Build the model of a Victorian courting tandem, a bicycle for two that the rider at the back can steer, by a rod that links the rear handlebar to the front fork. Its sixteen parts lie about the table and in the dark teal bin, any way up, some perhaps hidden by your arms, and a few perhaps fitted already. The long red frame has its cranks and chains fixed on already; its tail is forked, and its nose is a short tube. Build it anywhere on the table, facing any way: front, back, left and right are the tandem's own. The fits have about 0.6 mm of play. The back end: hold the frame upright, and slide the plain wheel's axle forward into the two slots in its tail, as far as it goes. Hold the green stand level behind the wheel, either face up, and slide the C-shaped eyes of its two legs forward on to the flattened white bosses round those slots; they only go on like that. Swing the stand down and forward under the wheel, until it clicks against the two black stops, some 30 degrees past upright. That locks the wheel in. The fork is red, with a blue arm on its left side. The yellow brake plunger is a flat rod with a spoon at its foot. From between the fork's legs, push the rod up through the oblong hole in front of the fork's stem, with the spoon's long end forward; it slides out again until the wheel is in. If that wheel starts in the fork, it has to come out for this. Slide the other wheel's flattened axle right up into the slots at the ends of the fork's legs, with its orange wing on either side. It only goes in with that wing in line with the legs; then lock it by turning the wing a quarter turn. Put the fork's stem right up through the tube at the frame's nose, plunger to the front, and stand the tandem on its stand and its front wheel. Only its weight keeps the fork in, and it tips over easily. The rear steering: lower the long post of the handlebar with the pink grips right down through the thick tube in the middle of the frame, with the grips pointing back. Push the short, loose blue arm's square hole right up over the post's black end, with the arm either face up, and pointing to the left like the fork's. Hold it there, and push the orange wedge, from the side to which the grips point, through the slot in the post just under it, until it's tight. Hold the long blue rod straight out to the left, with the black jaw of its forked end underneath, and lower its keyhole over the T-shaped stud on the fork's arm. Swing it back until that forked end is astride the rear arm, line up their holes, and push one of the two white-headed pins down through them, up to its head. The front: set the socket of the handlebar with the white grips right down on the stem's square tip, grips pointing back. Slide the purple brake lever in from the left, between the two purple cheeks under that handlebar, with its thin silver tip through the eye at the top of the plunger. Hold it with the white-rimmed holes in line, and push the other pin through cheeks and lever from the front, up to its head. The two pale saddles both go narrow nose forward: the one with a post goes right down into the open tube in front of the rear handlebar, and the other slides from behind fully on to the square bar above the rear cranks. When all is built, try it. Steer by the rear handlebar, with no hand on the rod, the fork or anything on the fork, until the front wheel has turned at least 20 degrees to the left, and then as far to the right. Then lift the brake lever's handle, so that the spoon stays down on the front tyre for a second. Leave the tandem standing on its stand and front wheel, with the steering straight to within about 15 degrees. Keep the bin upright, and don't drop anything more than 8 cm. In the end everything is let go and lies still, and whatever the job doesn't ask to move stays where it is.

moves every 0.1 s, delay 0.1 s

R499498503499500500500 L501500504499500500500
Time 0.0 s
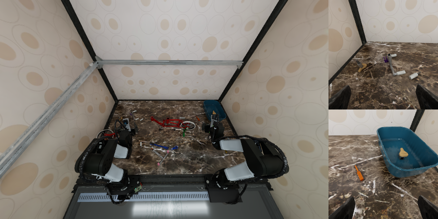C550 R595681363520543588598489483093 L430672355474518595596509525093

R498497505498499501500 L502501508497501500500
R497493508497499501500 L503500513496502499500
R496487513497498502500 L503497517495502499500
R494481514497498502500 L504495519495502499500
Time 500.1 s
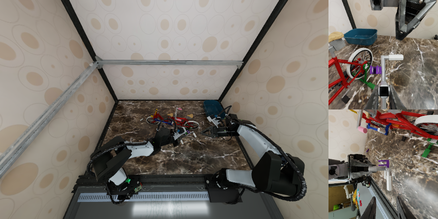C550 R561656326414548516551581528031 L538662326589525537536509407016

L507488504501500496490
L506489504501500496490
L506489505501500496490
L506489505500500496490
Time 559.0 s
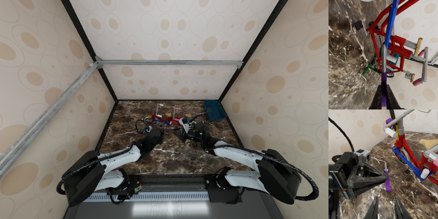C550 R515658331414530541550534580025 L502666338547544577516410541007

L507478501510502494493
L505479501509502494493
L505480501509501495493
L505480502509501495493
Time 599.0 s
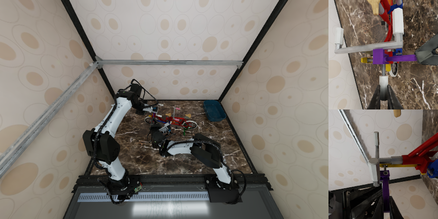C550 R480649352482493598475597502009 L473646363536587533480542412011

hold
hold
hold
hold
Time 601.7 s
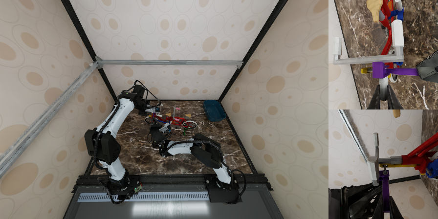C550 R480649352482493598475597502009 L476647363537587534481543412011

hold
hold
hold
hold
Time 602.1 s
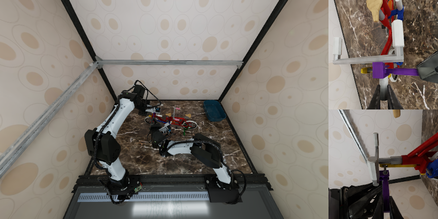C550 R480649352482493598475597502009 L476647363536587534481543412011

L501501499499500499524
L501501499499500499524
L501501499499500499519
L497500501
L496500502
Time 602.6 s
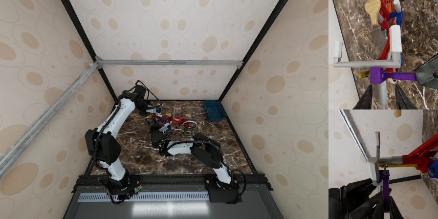C550 R480648352482493598475597502009 L478648363537587533479542412033

L497500501
L497496500
L496492499
L495488497
L495484496
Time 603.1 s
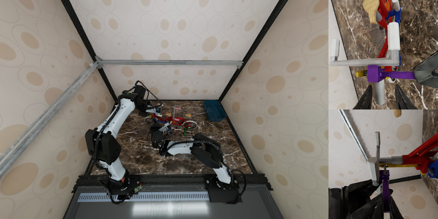C550 R480648352482493598475597502009 L477648362536588532480541411033

L494477496
L493472495503501499500
L493468493503501498500
L493467491503502498500
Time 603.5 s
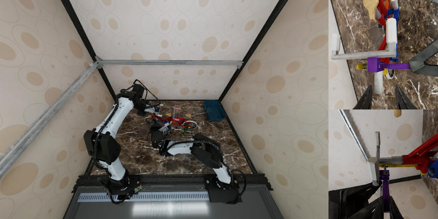C550 R480648352482493598475597502009 L474644361535588532482540410033

L495474492503502499500
L497480493503503499500
L500485495503503499500
L500485496504503498500
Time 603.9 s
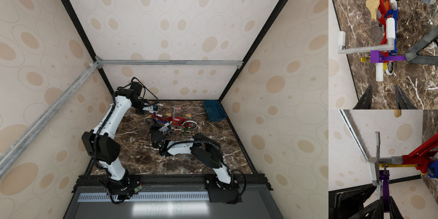C550 R480648352482493598475597502009 L473642359535589530481538409033

L501484498505502498500
L501484499505502498500
L501484499505502498500
L501486499504501498500
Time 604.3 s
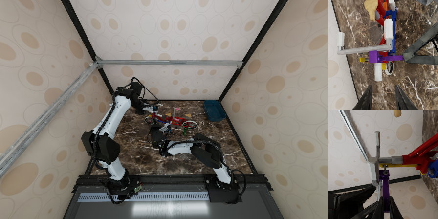C550 R480648352482493598475597502009 L473640359536588531480540410033

L500490499503501499500
L500497499
hold
L500503500
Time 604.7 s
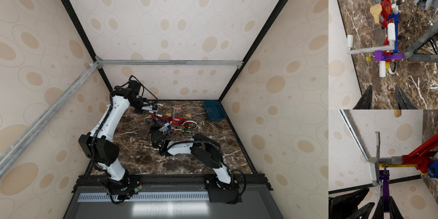C550 R480648352482493598475597502009 L473637359537587534480543412033

L500502500
L500502500
L500502500
L500502500
L500502500
L500502500
L500502500
L500502500
L500502500
L500502500
R500500500500500500524 L500502500
R500500499500500500524 L500502500
R500500500500500500519 L500502500
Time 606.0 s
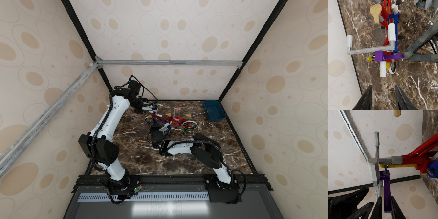C550 R480648352482493598475597502032 L473637359537587534480543412033

L500502500
L500502500
L499502500
R501500496
R502501493
R503501489
R505502486
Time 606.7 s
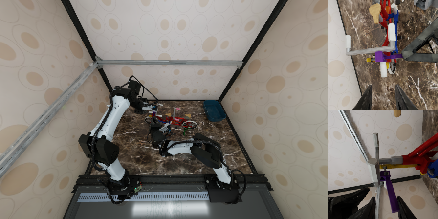C550 R480649352482493598475597502032 L473638359537587533480543412033

R506502481
R508499481
R509495483
R510492489501502502500
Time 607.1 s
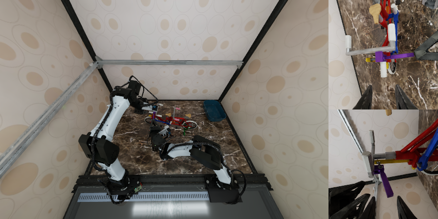C550 R479651346479494598477597501032 L473638359537587533480543412033

R510492491501502502500
R510494491
R509496488
R508496487
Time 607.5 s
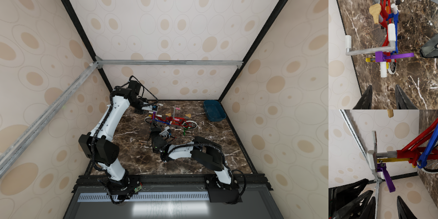C550 R480650344480493598476597502032 L473638359537587533480543412033

R508496487
R508496491
R508495495
R508496497
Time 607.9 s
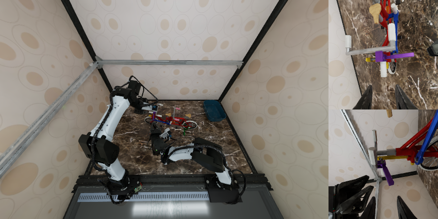C550 R481650342480493598476597502032 L473638359537587533480543412033

R508496497
R507496497
R507496497
R505496498
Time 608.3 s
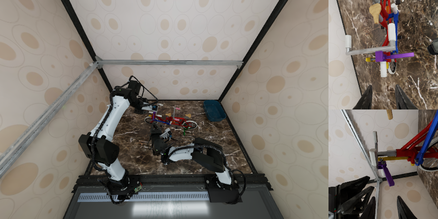C550 R482650342481493598475597502032 L473638359537587533480543412033

R503497498
hold
hold
hold
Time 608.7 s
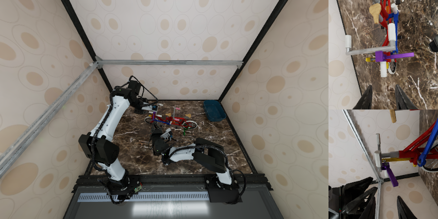C550 R483649341482492598475597503032 L473638359537587533480543412033

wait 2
R507496505500502501500
R515491510500504502500
R526484517500508504500
R533478522501510506500
R529483520500509505500
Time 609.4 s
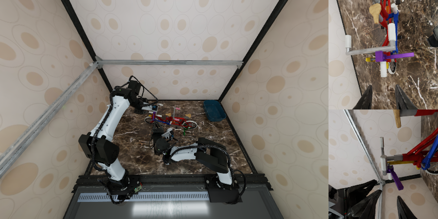C550 R488645344487491599472596505032 L473638359537587533480543412033

R530485519500509505500
R531486517500509505500
R536485519500510506500
R541483521500511507500
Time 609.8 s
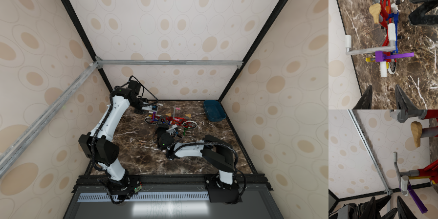C550 R497639349496490599468594508032 L473638359537587533480543412033

R542482519501511508500
R541483518501511507500
R529491513500507505500
R530492513500508505500
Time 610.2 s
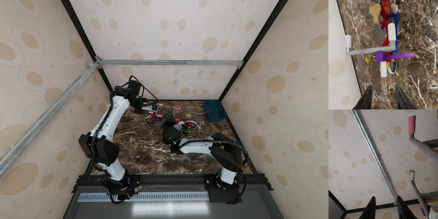C550 R508632354507488599463592513032 L473638359537587533480543412033

R533493513500508505500
R540491515500510505500
R532494513500508504500
R532496513500508504500
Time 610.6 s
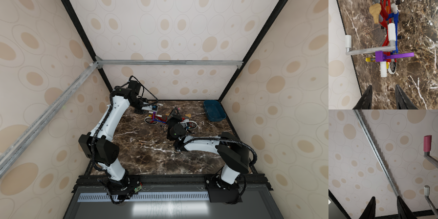C550 R521627358518488598459589519032 L473638359537587533480543412033

R533500514500508503500
R540501517500510502500
R532500514500508502500
R531500513500508502500 L506501498
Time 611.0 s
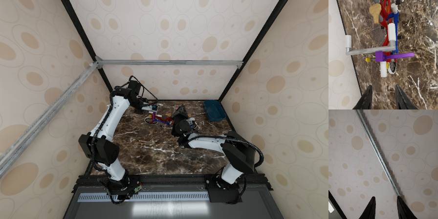C550 R532626362528488595460589523032 L473638359537587533480543412033

R533502513500508502500 L512502496501501502500
R540504515500509501500 L517502495502501502500
R533504513500508501500 L515499496503501502500
R532505512500507501500 L518495495506500502500
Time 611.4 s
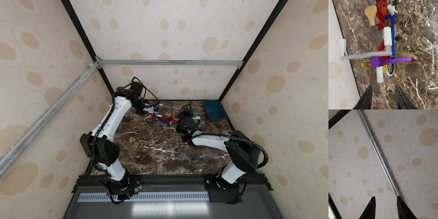C550 R543625365537488592462588527032 L476641357536588531477540411033

R533505513500507501500 L521493493508500502500
R540507515500509500500 L527491490509500502500
R532506513500507500500 L521487493509500501500
R530508512500506499500 L522485493511499501491
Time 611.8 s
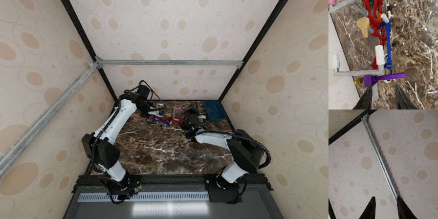C550 R553626368545488588464588530032 L483643354533589531473540412033

R531509512499505499500 L525487491512499501491
R537511514499506498500 L533489486513500501494
R529508513500505498500 L526486490512499500500
R527510512499504498500 L526486494513498498500
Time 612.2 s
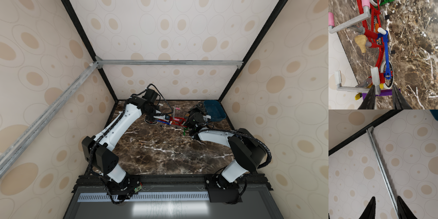C550 R567629371555488583469589533032 L493644348531588535468545417025

R528512512498504497500 L529486494515497497500
R535517514497505496500 L535488491516497497500
R529515513497504496500 L530485494514498496500
R527516512497503496500 L528484501515496494500
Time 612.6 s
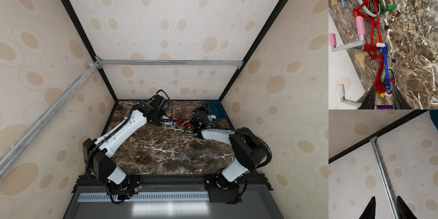C550 R576630373560488579473590534032 L501646344530586540466550420025

R528520512496503496500 L528485506515495493500
R534524513494505495500 L534488505516495493500
R528522512495504495500 L530485504514497493500
R526524511494503495500 L526486507513496493500
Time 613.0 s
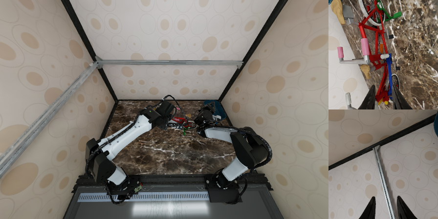C550 R588632374566488575477591535032 L509647342531582548466557425025

R528526510493503495500 L525490510512495493500
R536527509493505495500 L528494509512496493500
R529524509494504496500 L525495507509497493500
R528524507493503496500 L520499511507497494500
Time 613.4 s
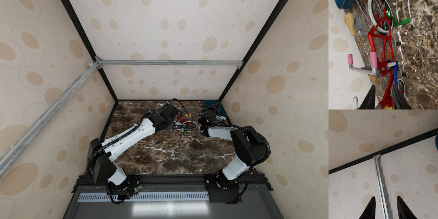C550 R600637374572488569483593534032 L517648342533577555469564430025

R529524506493503496500 L516499516506497494500
R532525505493504496500 L515501517506497495500
R533525504493505497500 L512500513505498496500
R526524504493503497500 L509495509504498496500
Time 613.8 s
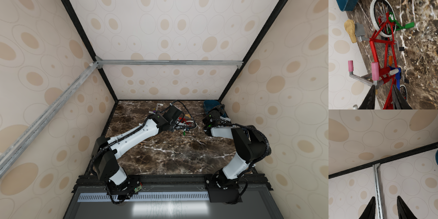C550 R610640374576489564487594531032 L520651345534575557470566431025

R521521504494502498500 L507491507504498496500
R518520504495501498500 L506490506504498496500
R512519505495500498500 L506490506504498496500
R509518505495500499500 L506490506504498496500
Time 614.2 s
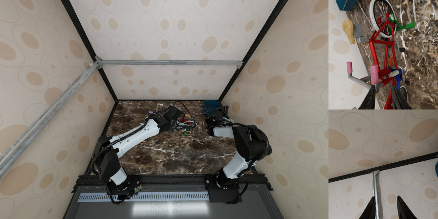C550 R616642373578490562489595530032 L520651345534575557471566431025

R508517505495500499500 L505491505504498496500
R510517504495500499500 L504493504503499497500
R511518504495500499500 L503495502
R511518504495500499500 L502497500
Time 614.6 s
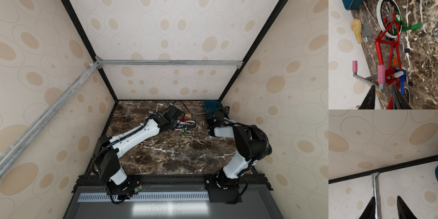C550 R619643372579490561490595529032 L521649347535572560474569432025

R510518504495500499500 L501499499
R507518505495500499500
R504517505496499499500
R502516506496499499500
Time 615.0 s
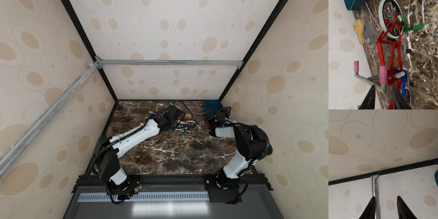C550 R621644372580490560491596528032 L521649347535572560475569433025

R502514506496499499500
R502514506496499499500
R502514506496499499500
R502512505497499500500
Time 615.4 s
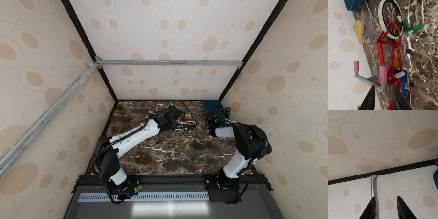C550 R621646373579491560491596526032 L521649347535572560474569433025

R501506503
hold
hold
hold
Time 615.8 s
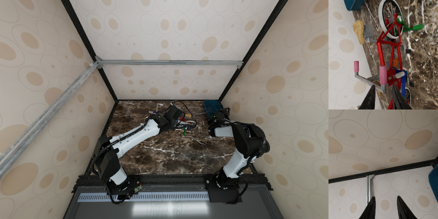C550 R621648373579492561491597524032 L521649347535572560474569433025

hold
L501502502
L503505504
L504508506
L505510508
L504510507
L504510508
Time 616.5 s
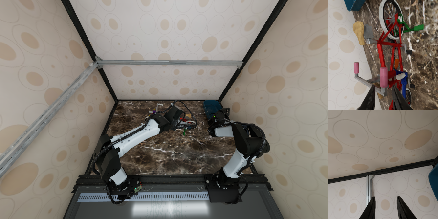C550 R621648373579492561491597525032 L522650348535571560475570433024

L503509508
L503509508
L504510509
L504510509
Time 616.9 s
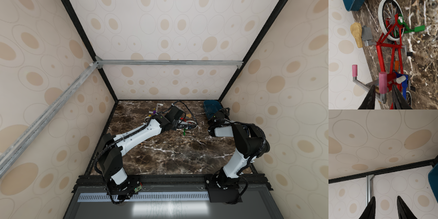C550 R621648373579492561491597524032 L523651349535571561475570433024

L503509509
L502506507
L501504506
L500503506
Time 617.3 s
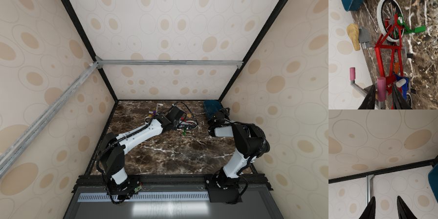C550 R621648373579492561491597524032 L524653350535571560474569433024

L500503506
L500504505
L500503504
L501501503
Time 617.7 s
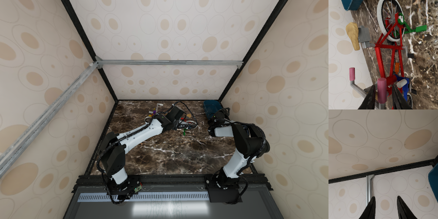C550 R621648373579492561491597524032 L524654351535572560474569433024

L501499502
L501498501
L501498500
L502498500
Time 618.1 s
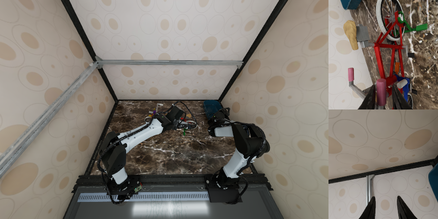C550 R621648373579492561491597525032 L524654351535572560474569433024

L501498500
L501498500
L501498500
L501498500
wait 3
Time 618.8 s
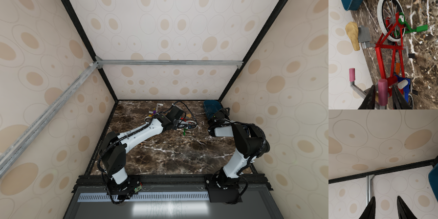C550 R621648373579492561491596525032 L524654351535571560474569433024

hold
L500500500500499500486
L500500500500499500486
L500500500500499500492
hold
